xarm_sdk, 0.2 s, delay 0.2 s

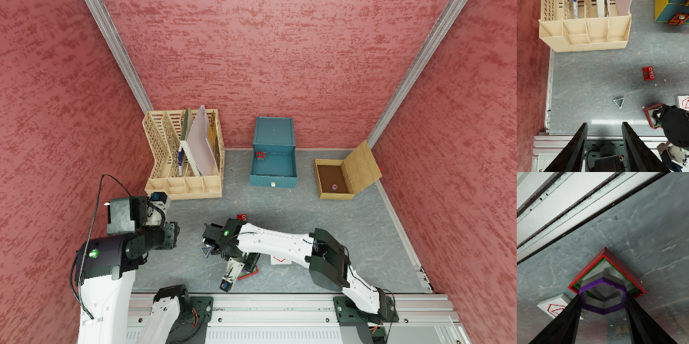R 137 100 46, -4 -10 -99, 43 89 -11, 54. L 177 322 235, 51 0 -86, 1 -100 0, 48. Camera -47 59 799, 63 -1 -78, 0 -100 1
right.set_servo_cartesian([137.1, 100.4, 46.4, -173.7, 0.3, 154.2])
right.set_gripper_position(491)
left.set_servo_cartesian([176.9, 321.6, 234.6, 179.9, -30.4, 0.4])
left.set_gripper_position(438)

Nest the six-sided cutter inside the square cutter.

right.set_servo_cartesian([138.6, 103.6, 39.2, -173.8, 0.3, 154.0])
right.set_gripper_position(115)
left.set_servo_cartesian([176.9, 321.5, 234.6, 179.8, -30.5, 0.4])
left.set_gripper_position(439)
